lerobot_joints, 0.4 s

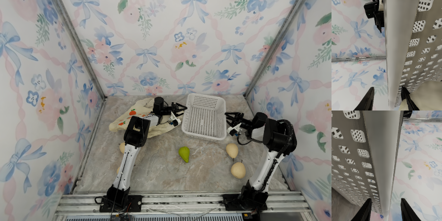R joints -22 126 58 58 -78 -101, 459 -308 106, 55 84 -4, 0 5 100, 41. L joints -20 148 104 40 66 97, 511 -47 110, 5 -100 -2, 4 3 -100, 40. Camera -114 80 865, 64 0 -77, -1 -100 -1
{"right_j1.pos": -21.5, "right_j2.pos": 125.6, "right_j3.pos": 57.9, "right_j4.pos": 58.1, "right_j5.pos": -78.3, "right_j6.pos": -100.7, "right_grip.pos": 45, "left_j1.pos": -19.5, "left_j2.pos": 148.5, "left_j3.pos": 103.9, "left_j4.pos": 40.2, "left_j5.pos": 66.3, "left_j6.pos": 96.9, "left_grip.pos": 44}

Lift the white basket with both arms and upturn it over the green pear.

{"right_j1.pos": -21.4, "right_j2.pos": 125.8, "right_j3.pos": 58.0, "right_j4.pos": 58.1, "right_j5.pos": -79.5, "right_j6.pos": -100.2, "right_grip.pos": 27, "left_j1.pos": -19.5, "left_j2.pos": 148.8, "left_j3.pos": 103.9, "left_j4.pos": 40.2, "left_j5.pos": 64.5, "left_j6.pos": 95.9, "left_grip.pos": 26}
